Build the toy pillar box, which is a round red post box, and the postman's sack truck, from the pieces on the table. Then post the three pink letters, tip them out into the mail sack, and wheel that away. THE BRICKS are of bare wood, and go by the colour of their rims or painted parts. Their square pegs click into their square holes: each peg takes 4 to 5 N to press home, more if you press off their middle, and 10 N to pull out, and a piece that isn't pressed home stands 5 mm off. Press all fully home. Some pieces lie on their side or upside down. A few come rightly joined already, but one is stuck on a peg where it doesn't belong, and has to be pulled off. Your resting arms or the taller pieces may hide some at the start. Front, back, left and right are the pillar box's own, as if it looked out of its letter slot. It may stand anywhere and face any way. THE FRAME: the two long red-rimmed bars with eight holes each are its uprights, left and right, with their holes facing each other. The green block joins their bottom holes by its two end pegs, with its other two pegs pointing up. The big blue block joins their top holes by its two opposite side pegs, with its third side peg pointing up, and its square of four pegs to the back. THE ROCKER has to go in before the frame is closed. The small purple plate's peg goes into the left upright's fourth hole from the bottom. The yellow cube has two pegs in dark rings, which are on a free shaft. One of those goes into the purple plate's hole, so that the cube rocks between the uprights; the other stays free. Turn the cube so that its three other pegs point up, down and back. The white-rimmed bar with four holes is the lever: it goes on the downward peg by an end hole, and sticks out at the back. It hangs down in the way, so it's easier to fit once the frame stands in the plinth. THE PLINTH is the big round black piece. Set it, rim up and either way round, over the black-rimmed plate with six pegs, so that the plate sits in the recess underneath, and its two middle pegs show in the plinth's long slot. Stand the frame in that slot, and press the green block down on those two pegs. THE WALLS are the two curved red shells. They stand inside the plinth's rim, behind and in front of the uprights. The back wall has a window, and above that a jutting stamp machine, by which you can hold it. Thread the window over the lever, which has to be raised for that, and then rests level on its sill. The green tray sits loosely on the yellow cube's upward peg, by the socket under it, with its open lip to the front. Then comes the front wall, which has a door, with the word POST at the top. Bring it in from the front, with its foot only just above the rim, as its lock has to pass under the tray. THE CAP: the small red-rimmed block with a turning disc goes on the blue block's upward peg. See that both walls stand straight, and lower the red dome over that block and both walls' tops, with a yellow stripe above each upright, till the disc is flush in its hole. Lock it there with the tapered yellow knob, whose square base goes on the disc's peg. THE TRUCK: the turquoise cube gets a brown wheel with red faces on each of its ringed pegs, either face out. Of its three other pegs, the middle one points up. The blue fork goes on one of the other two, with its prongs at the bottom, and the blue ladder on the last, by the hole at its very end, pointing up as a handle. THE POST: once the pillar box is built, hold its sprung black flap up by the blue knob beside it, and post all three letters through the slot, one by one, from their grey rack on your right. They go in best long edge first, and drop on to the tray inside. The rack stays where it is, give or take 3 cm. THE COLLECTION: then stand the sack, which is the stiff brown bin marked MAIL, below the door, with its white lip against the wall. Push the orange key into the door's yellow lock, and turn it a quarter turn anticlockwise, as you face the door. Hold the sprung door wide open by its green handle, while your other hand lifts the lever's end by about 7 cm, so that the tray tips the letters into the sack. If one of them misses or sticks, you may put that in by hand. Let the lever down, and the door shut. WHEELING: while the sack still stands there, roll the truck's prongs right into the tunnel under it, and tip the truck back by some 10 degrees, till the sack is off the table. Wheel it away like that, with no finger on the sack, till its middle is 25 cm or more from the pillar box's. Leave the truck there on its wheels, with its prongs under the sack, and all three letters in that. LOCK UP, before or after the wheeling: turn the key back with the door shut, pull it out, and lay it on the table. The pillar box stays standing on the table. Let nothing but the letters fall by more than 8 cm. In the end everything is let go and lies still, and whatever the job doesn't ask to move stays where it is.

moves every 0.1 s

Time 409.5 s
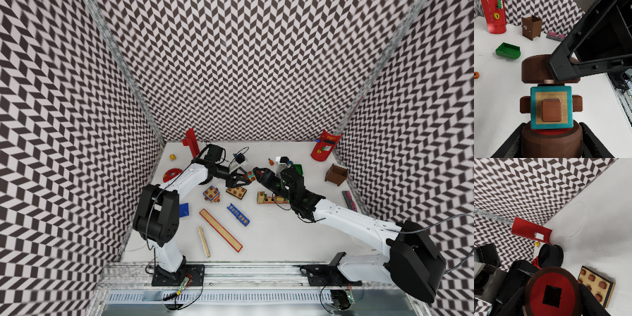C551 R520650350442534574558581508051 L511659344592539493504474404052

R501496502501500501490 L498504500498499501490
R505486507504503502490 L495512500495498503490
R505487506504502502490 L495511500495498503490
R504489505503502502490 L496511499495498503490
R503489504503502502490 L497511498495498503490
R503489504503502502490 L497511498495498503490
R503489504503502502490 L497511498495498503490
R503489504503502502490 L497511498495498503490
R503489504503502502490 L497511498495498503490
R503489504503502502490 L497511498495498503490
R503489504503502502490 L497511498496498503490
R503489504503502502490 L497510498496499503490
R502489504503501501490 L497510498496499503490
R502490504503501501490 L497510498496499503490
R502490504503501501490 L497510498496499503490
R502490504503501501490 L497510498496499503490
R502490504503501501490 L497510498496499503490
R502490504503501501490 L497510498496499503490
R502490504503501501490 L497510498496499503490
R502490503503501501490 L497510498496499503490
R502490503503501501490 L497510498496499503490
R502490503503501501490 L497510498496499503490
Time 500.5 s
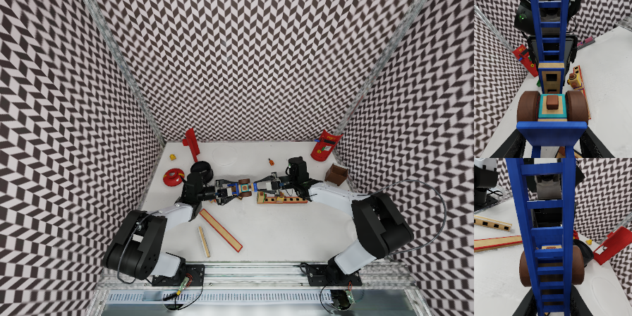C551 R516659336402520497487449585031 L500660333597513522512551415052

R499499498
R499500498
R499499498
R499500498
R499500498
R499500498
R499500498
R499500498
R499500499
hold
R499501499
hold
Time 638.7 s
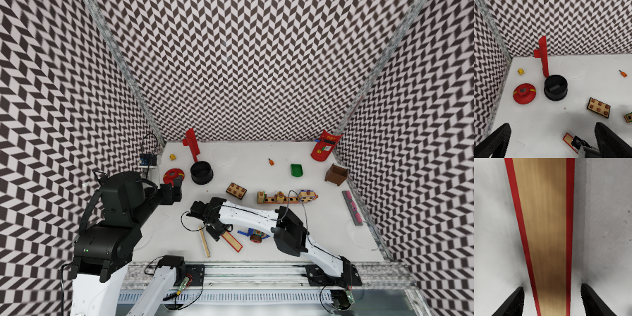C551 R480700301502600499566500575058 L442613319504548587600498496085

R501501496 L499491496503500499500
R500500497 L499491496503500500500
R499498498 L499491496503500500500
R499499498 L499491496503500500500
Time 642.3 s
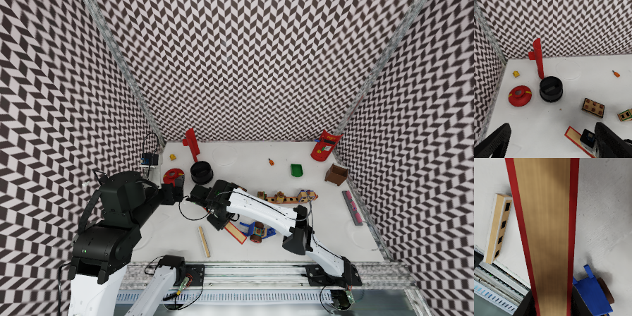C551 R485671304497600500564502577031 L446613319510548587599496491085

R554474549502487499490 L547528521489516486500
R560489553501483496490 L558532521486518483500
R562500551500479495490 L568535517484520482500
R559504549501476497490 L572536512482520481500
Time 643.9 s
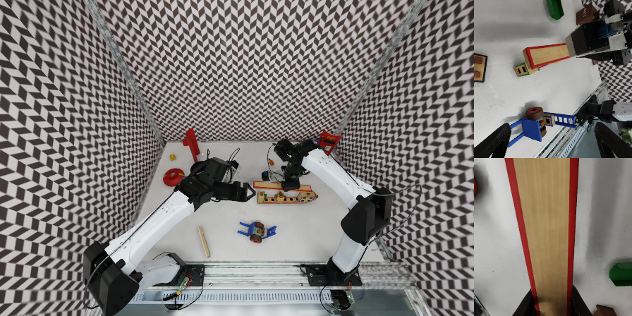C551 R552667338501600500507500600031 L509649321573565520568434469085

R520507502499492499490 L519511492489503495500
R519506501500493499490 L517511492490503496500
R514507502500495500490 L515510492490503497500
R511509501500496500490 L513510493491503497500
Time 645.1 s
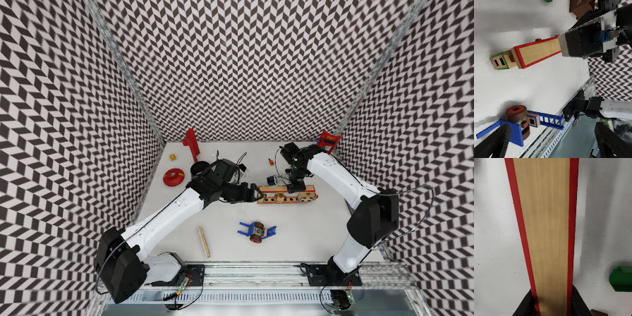C551 R558672338501600501497499600031 L516652319578562509562426476085

R504504501 L504507495496502500500
R504503501 L503507495496502500500
R504503500 L503506495496502500500
R504503500 L503506496497501500500
R504503500 L503506496497501500500
R504504500 L503506496497501500500
R504504500 L503506496497501500500
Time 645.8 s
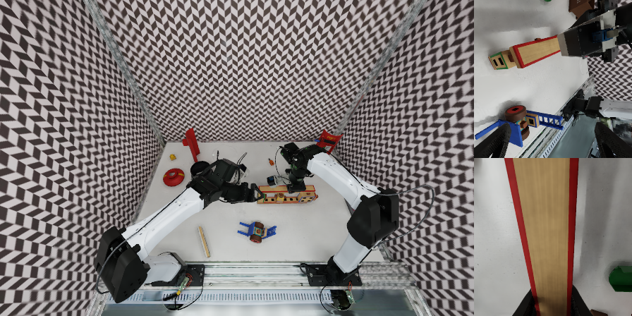C551 R558672338501600501498499600031 L516652319578562509562425476085

R503503500 L502507496497501500500
R502503500 L502507495496501500500
R502503500 L502507495496502500500
R502502500 L502507495496502500500
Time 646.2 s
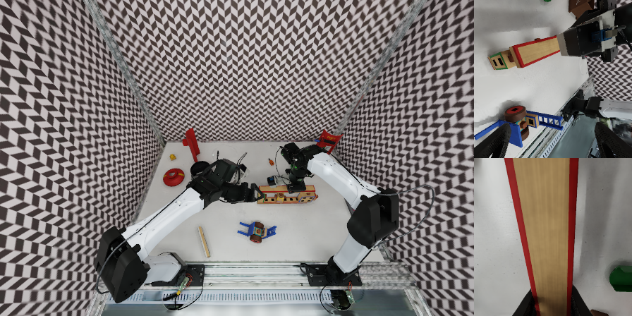C551 R558672338501600501498499600031 L517652319578561509562425476085

R502503500 L502507495496502500500
R502502500 L502507496497501501500
R502502500 L502507496497501501500
R502503500 L502507496497501501500
R502503500 L502507496497501501500
R502503500 L502507496497501501500
R502502500 L502507496497501501500
R502502500 L501507497497501501500
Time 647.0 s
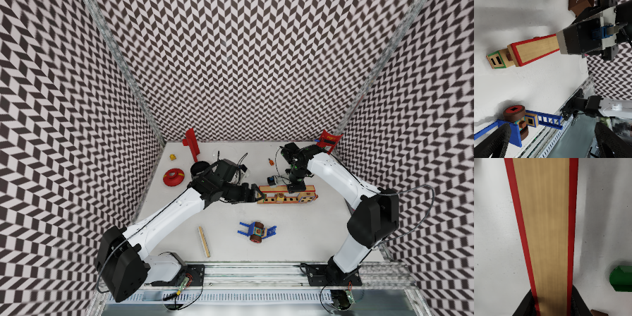C551 R558672338501600501498499600031 L517653319578562508562425476085

R502502500 L500506497
R502503500 L500503498
R502503500 L500502498
R502502500 L500502498
R501502499 L500502498
R501502499 L500502498
R501502500 L500502498
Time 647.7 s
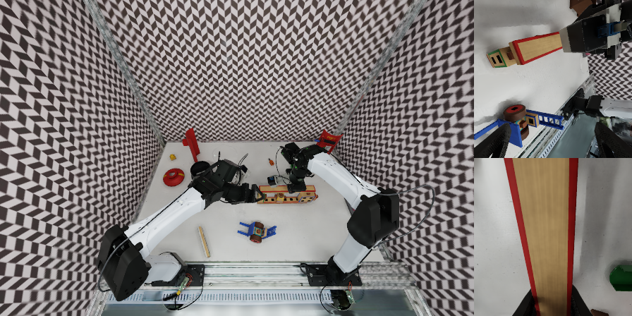C551 R558672338501600501498499600031 L517654319578562507562425477085

R500502500 L500501498
R500505500 L500501498
R501507500 L499501498
R501510500
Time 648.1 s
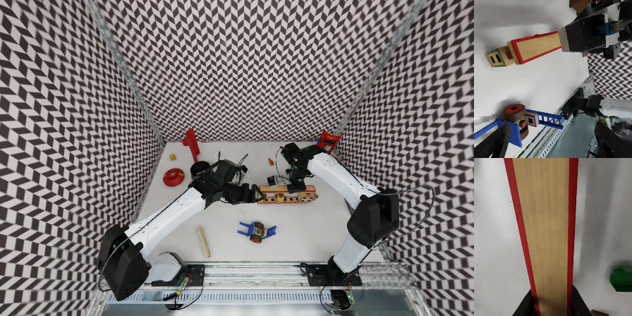C551 R558672338501600501498499600031 L517654318578562507562425477085

R501511499
R500510500
R500509501
R500507502
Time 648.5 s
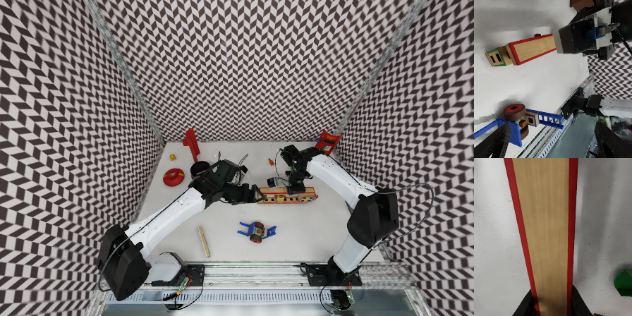C551 R558675338501600500498500600031 L517654318578562506562425477085

R500507501
R500506501
R500505500
R500503500
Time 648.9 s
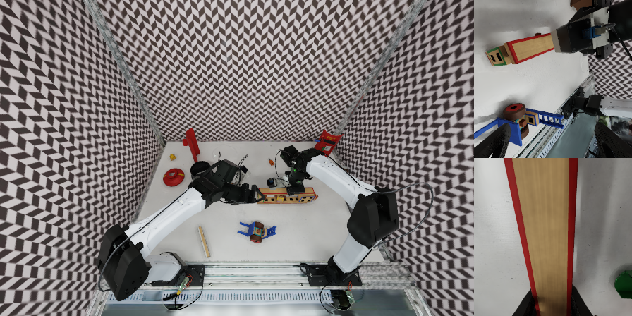C551 R558676338501600500498500600031 L517654318578562506562425477085

R501503500
R501503500
R501502500
R501502500
R501502500
R501502499
R501502500
R500502499
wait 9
R500501500500500501490
R500502501
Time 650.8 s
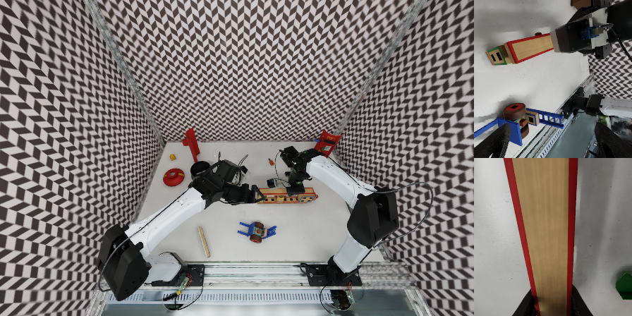C551 R559677338501600500498500600031 L517654318578562506562425478085

hold
hold
hold
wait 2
R499501499
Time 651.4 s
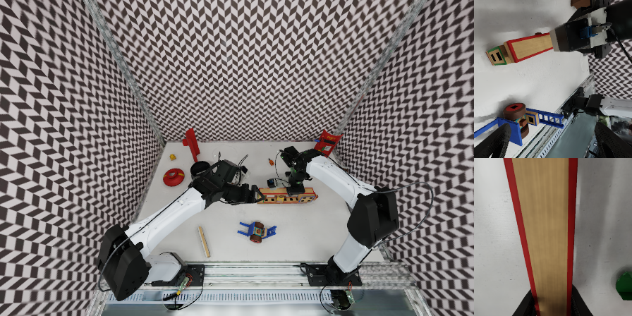C551 R559678338501600500498500600032 L517654318578562506562425478085

R499502499499499501490
R499503499
R499503500498500500490
R499504500
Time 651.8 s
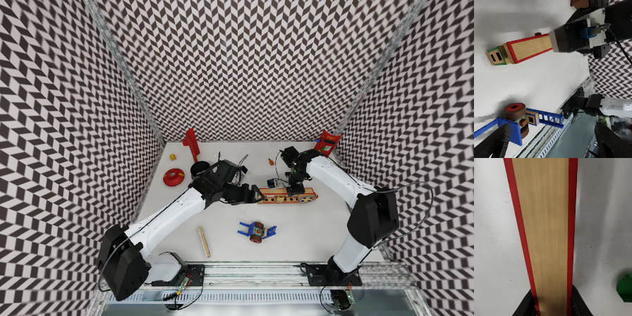C551 R558678338500600500498500600032 L517654318578562506562425477085

R499504500
R499504500
R499504500
R499504500
R499504500
R499503500
hold
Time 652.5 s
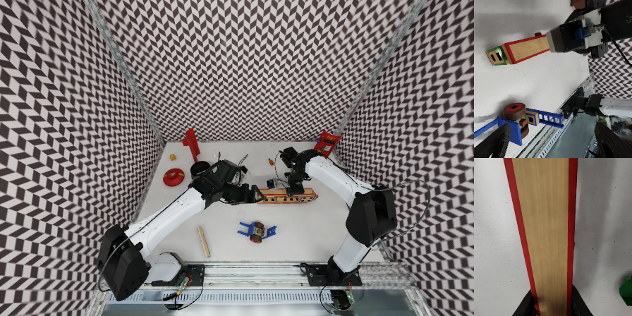C551 R558679338501600498498502600032 L517654318578562506562425477085

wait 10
R499501500
R499501499501499500490
R499502499
R499502500
R499502499
R499502499
R499502499
R499502500
R499502499
R499502499
R499502499
R499502499
R499502499
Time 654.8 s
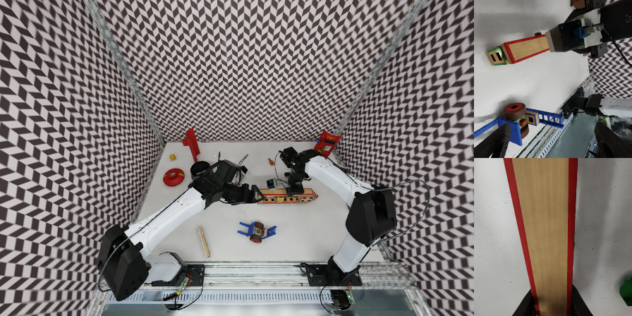C551 R558679338501600498498502600032 L517654318578562506562425477085

hold
hold
hold
hold
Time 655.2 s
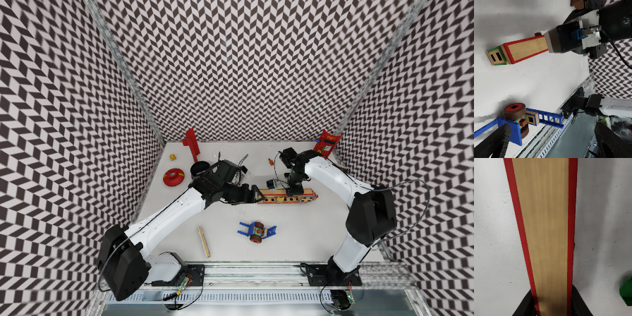C551 R558680338501600499498501600032 L517654318578562506562425477085

hold
hold
R500504499
R500509499500500499490
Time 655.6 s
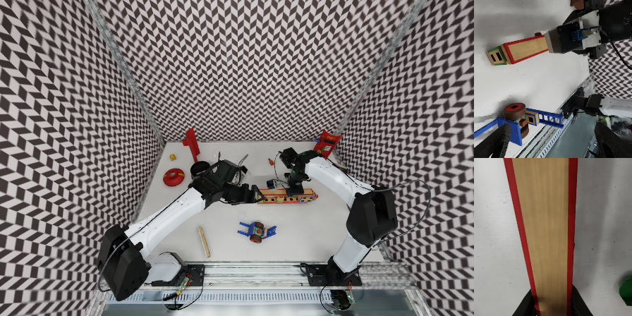C551 R558680338501600500498500600032 L517654318578562506562425477085

R502514496498500498490
R503517494495500497490
R503516494495500497490
R504518492493500496490
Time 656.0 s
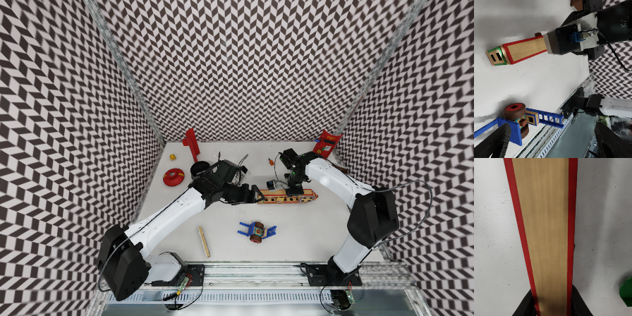C551 R558681338501600501498499600032 L517654318578562506562425477085

R505521490492500495490
R506522490491500494490
R506522490491500494490
R507524488490500494490
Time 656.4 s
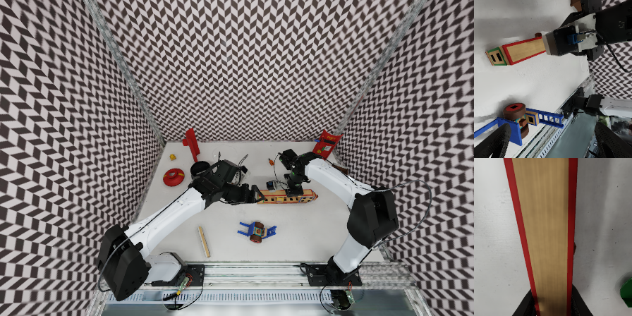C551 R558681338502600501498499600032 L517654318578562506562425477085

R508526487489500494490
R509528485488500494490
R509529484488500494490
R509529484488500494490
R509529485488500494490
R509529484488500494490
R509529485488500494490
R510529485488500494490
R509529485488500494490
R509529484488500494490
R509529485488500494490
R510527484487501492490
R511526484487501491490
R512524483487501490490
R513523483487502489490
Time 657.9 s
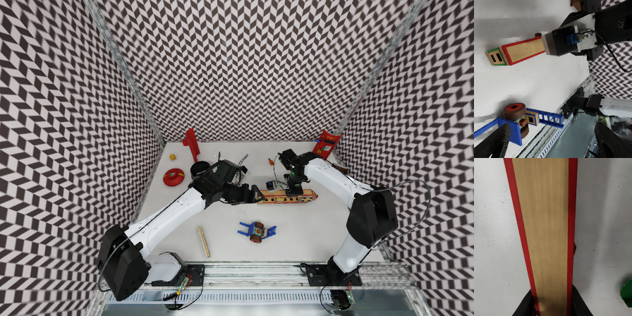C551 R558681338502600500498500600032 L517654318578562506562425477085

R513523483487502489490
R513523483487502489490
R513523482487501490490
R513523482487501490490
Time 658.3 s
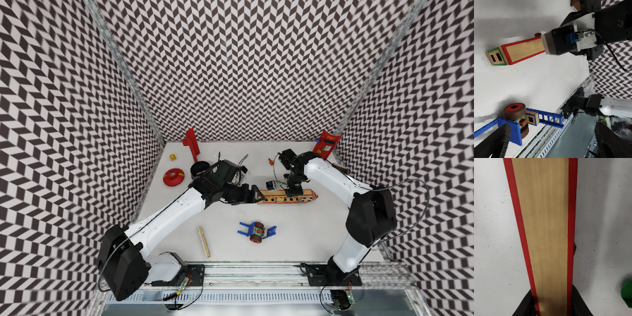C551 R558681338502600500498500600032 L517654318578562506562425477085

R513523482487501490490
R512523482487501490490
R513523482488501490490
R513523482487501490490
R509520487491501493490
R505516492494500496490
R503509495496500498490
R501503498499500499490
R500500500500500499490
R500497501501500500490
R500497501
R500498501
R500498501
R500498501
R500498501
R500498501
R500498501
R500498501
R500498501
R500498501
R500498501
R500498501
R500498501
R500498501
R500498501
R500498501
R500498501
R500498501
R500498501
R501498501
R501498501
R501498501
hold
R501498501
hold
R501498501500500500540
R500498501500500500540
R501499501500500500538
R502502498499500499508
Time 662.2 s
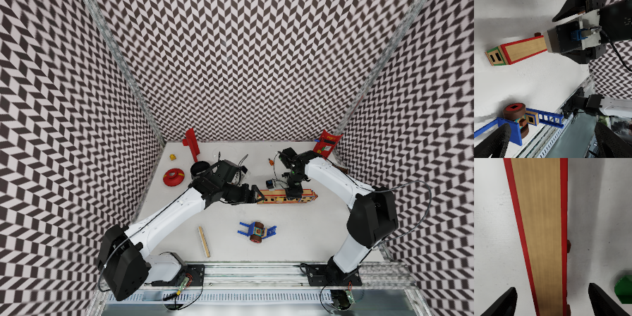C551 R558679339501600502498498600074 L517654318578562506562425477085

R502505497
R502506497
R502506497
R502506497
R502506497
R502506497
R502506497
R502506497
R502506497
R501506497
R501505497
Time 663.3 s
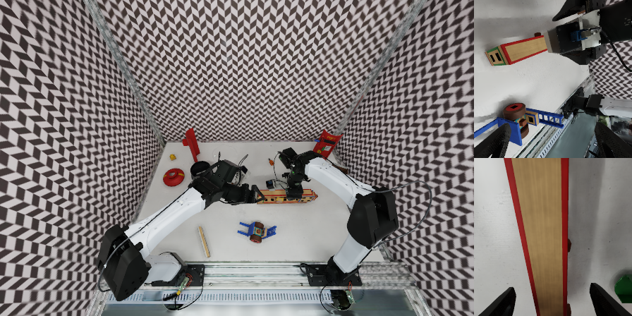C551 R558679339502600503498498600075 L517654318578562506562425477085

R501505498
R501504498
R501504498
R501504498
R501504498
R501504498
R501504498
R501504498
R501504498
R500503499
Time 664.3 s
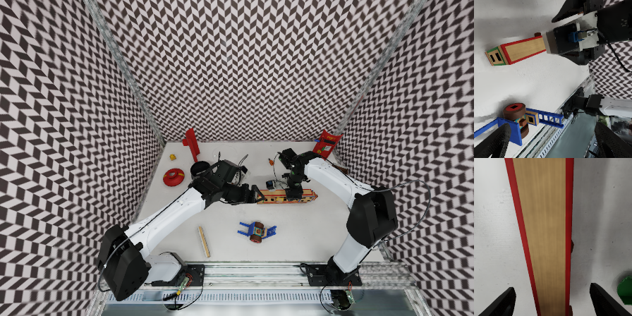C551 R558680338502600501498499600075 L517654318578562506562425477085

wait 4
L498501506500498501500
L496502512500496503500
L494503521500494505500
L493504527500492507500
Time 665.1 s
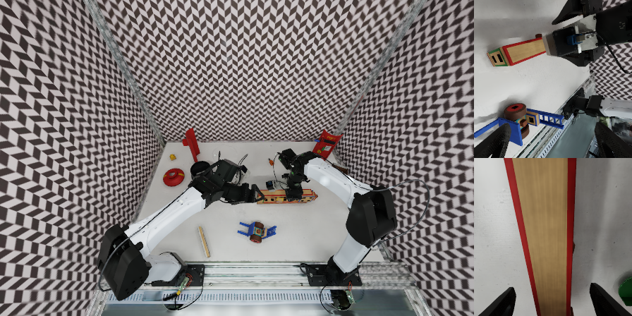C551 R558681338503600501498499600075 L517654319578563507563425478085

L489508540499488510493
L484512545499486513493
L475517557498482518480
L466521566497478522483
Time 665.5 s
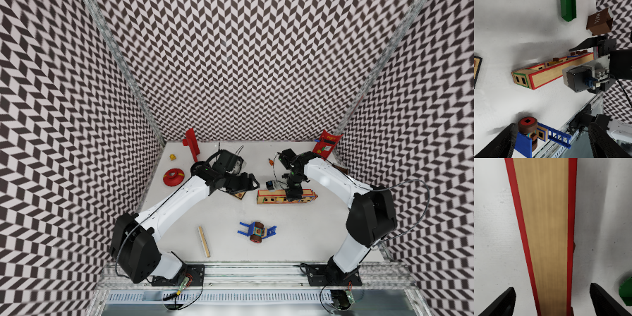C551 R558681338503600501498499600075 L514654331571569516571431485072

L457525570496477525475
L450529567495476527483
L442531560494477528476
L438532555493477529484
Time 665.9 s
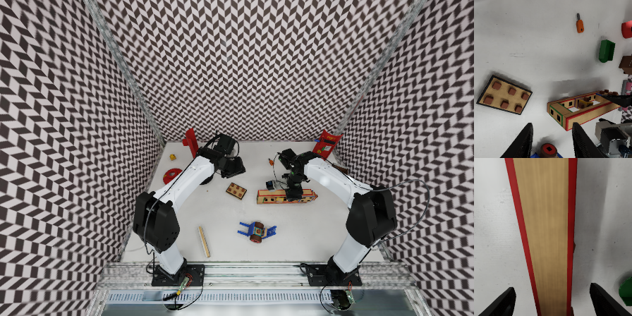C551 R558681338503600501498499600075 L503659354549582528585447504040

L435531548493479528491
L434531542492480528500
L437529532492483526500
L440527525492484524500
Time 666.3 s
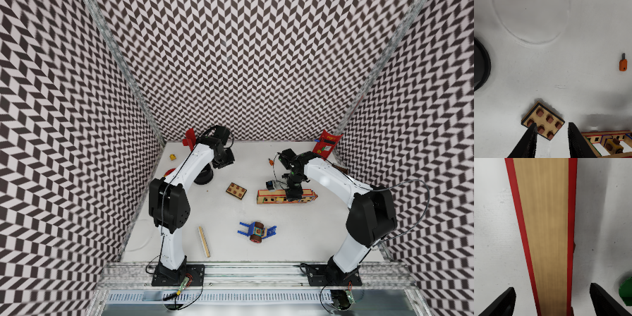C551 R558681338503600501498499600075 L485666371521592532592470525032

L446524517492487521500
L450522514492488519500
L455520511492490517500
L459519509492491516500
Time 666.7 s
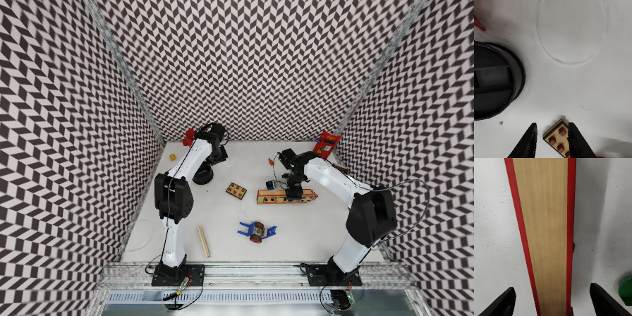C551 R558681338503600501498499600075 L473670377505595530592484536032

L463519505493492514500
L466518503493493513500
L469517502493494512500
L471515503494494511500
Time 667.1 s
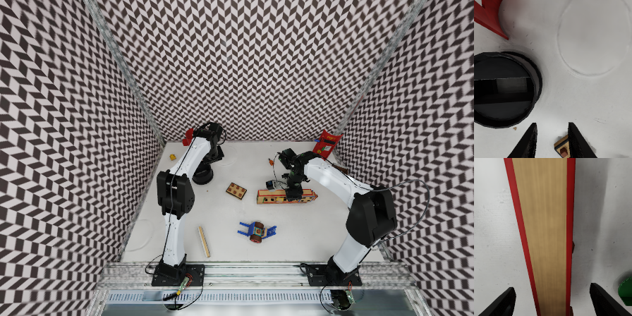C551 R558681338503600501498499600075 L466672380496596528591492541032

L476517502494495509500
L480519500494496508500
L484520500495497506500
L486520500496498506500
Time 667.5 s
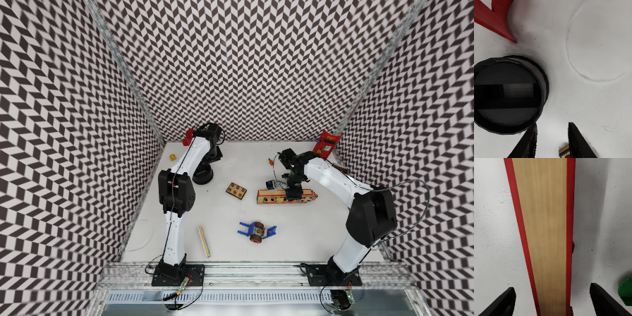C551 R558681338503600501498499600075 L464674380493596526590495542032

L486519500496498505500
L486521500496498505500
L486520500496498505500
L487520500496498505500
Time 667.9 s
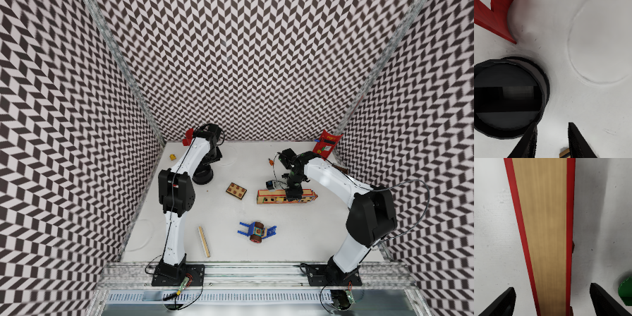C551 R558681338503600501498499600075 L463675381492596526590496543032

L488518499496498505500
L488517499496498505500
L488517498495498505500
L488516498495498505500
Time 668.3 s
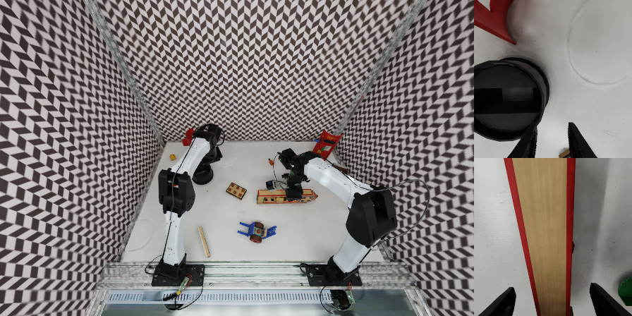C551 R558681338503600501498499600075 L463676381492596527590495543032

L488516498495498505500
L488516498495498505500
L488515498496498505500
L488515498496498505500
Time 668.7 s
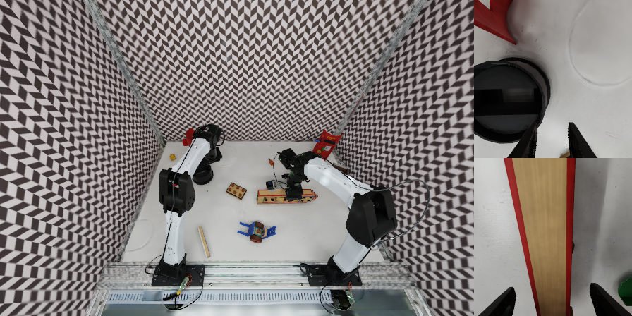C551 R558681338503600501498499600075 L463677381491596526590496543032

L489513498496499504500
L491511498496499504500
L492511497496499503500
L492510497497499503500
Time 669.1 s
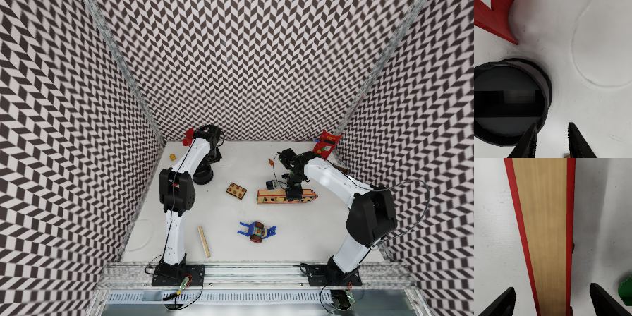C551 R558681338503600501498499600075 L462678381491596525590497544032

L492508497497499503500
L492508497497499503500
L492508498497499503500
L492508498497499503500
L492508498497499503500
L492507498497499503500
L492508498497499503500
L493507498497499503500
L495505498498500502500
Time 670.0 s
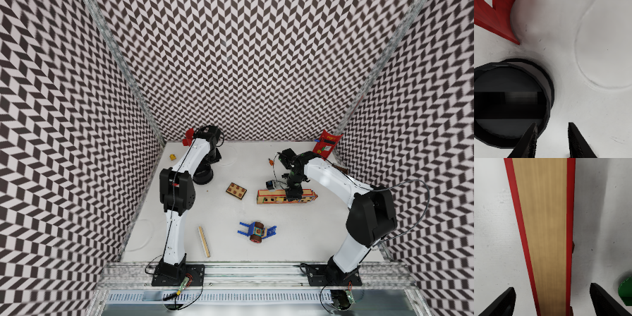C551 R558681338503600501498499600075 L461679381490596524590498544032

L495504498498500502500
L495504498
L495504498
L496504498
L497505499499500501500
L498506500499500500500
L496511500
L495517500498500500500
L495515499
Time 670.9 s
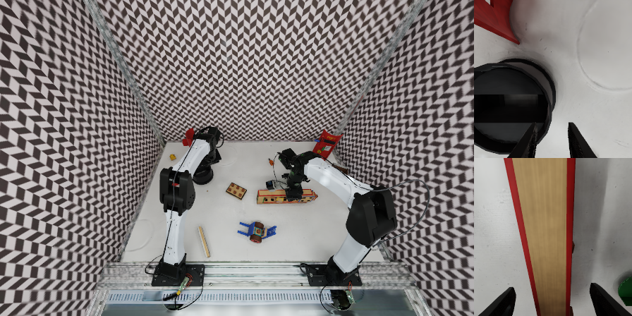C551 R558681338503600501498499600075 L461681381490597524590499544032

L496514501
L497515503
L498516502
L498517502
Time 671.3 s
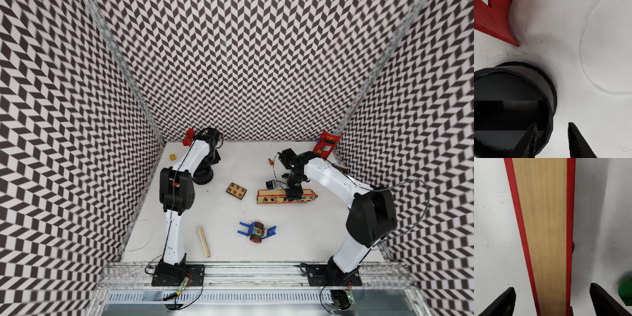C551 R558681338503600501498499600075 L460683382490596524590498544031

L498517501
L498515500
L498514500
L498513500
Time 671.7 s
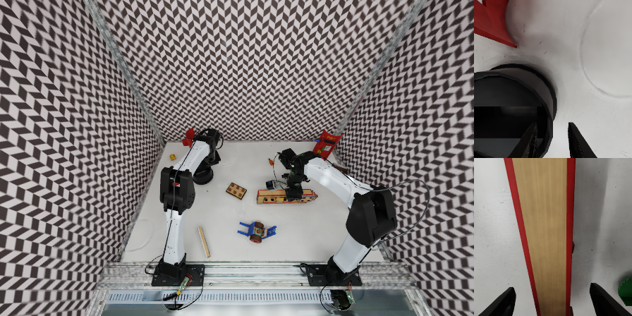C551 R558681338503600501498499600075 L460685383490596525590498544031

L498514500
L498514499497501500500
L498513498497501500500
L498511498
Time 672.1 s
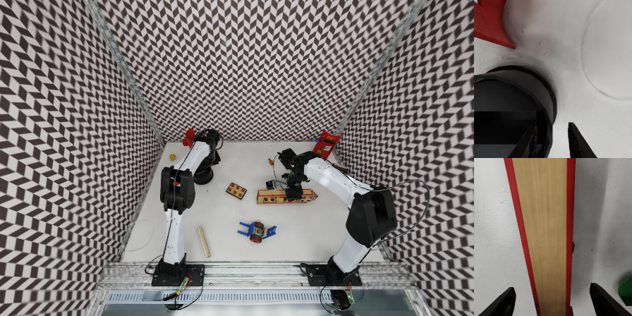C551 R558681338503600501498499600075 L460686383490596524590498544031

L499510498
L499509498
L499509498
L499509498
L499509498
L499509498
L499508498
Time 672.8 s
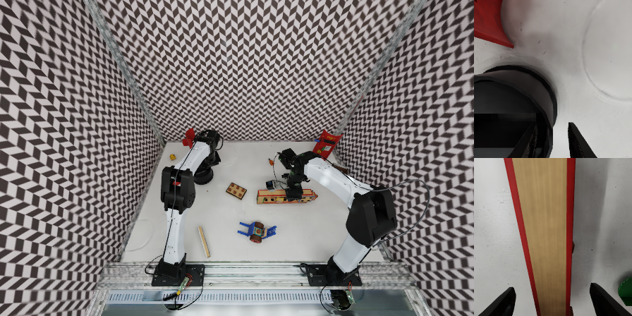C551 R558681338503600501498499600075 L460688383490597523590499543031

L499505498
L499502499
hold
hold
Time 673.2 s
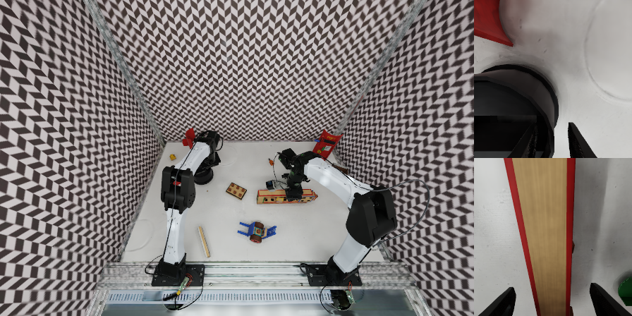C551 R558681338503600501498499600075 L459688383490597522590499543031

L499500500500500500469
L500500500500500500469
L500500499500500500488
L500500500500500500495
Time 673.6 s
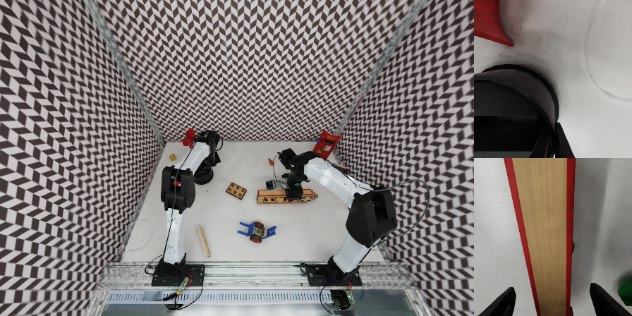C551 R558681338503600501498499600076 L459688383490597522590499543006

L500500500500500500495
L500500499500500500495
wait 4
L500496499
L500492500
L500487499
L500481499
L500474500
L500468502
L500462502
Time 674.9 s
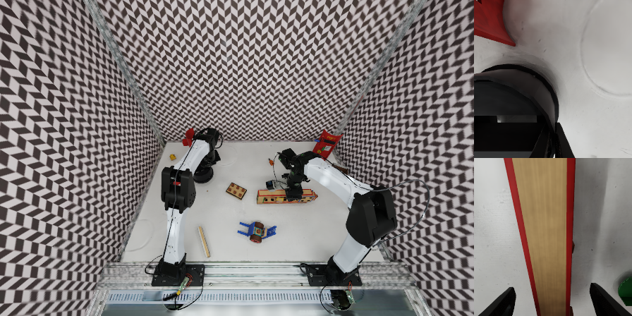C551 R558681338503600501498499600076 L460685383491597521590499543006

L500459499501501501495
L504460495499506502495
L507462490498512502495
L511469485496519503495
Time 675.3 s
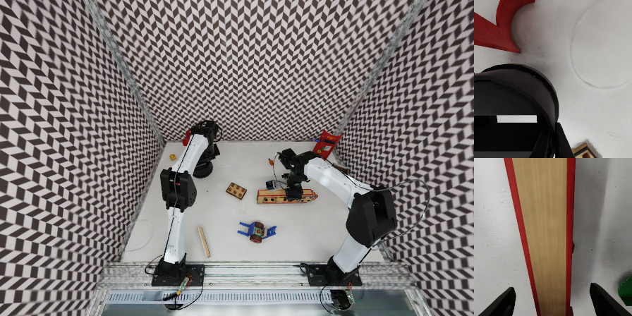C551 R558681338503600501498499600076 L460673383492597523592498538006

L512475482495524503495
R500496500 L517475480495531503495
R500492500 L522473480497537503495
R500487500 L524468479498541502495
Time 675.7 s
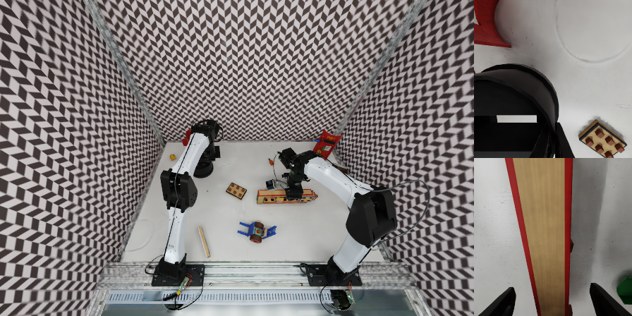C551 R558679338502600501498499600076 L464672378496599516599502511006

R500485499 L525463478500543502495
R500482497 L523457477502544501495
R501480496 L522453477504544500495
R500476496 L522449476505544499495
